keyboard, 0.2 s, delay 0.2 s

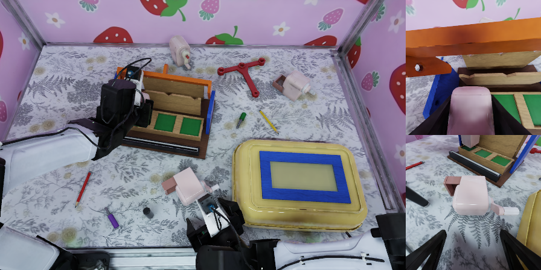R 25 657 124, -42 58 70, 85 -1 52, 90. L -168 591 419, 7 59 81, 98 11 -16, 56. Camera 696, 2 88 47, 100 -3 0

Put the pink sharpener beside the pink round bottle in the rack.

L> a1 f1 w2 k1 l1 x41
